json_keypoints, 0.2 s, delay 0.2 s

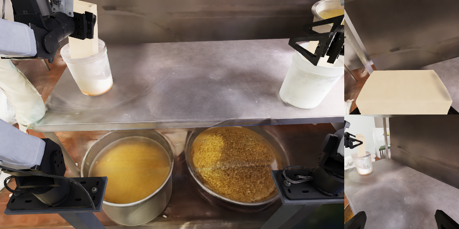R 267 -284 251, 69 72 -8, 72 -69 1, 91. L 418 294 259, 98 -14 -12, -16 -96 -22, 76. Camera -210 40 471, 70 0 -71, -3 -100 -2
{"right": {"points": [184.1, -370.1, 260.1, 226.3, -245.2, 250.0, 306.9, -321.8, 251.1]}, "left": {"points": [299.9, 310.0, 272.9, 410.4, 247.6, 248.6, 425.6, 339.8, 269.4]}}

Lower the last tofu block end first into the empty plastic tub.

{"right": {"points": [184.1, -370.2, 260.1, 226.0, -245.0, 250.0, 307.2, -322.1, 251.1]}, "left": {"points": [297.9, 327.6, 218.6, 407.2, 260.7, 207.7, 423.7, 351.4, 207.0]}}
